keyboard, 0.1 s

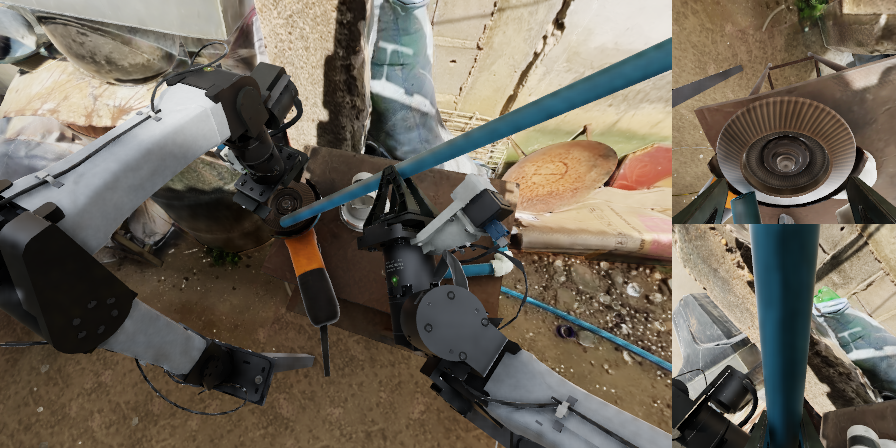R 32 333 202, -7 -13 99, 69 71 15, 20. L -165 493 276, 0 100 0, 53 0 85, 86. Camera 615, -12 91 39, 99 13 0

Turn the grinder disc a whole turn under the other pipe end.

R> x20 L> f4 s1
